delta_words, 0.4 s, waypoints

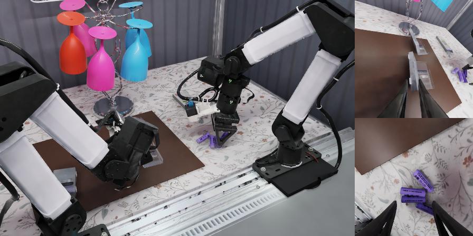R 121 592 840, -18 98 -1, -6 0 100, 67. L -123 554 716, -9 45 89, 92 -31 25, 19. Camera 621, 0 54 84, 100 0 0

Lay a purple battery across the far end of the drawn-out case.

R right 2 down 7 near 2 tipright 1 close 1 L right 0 open 1
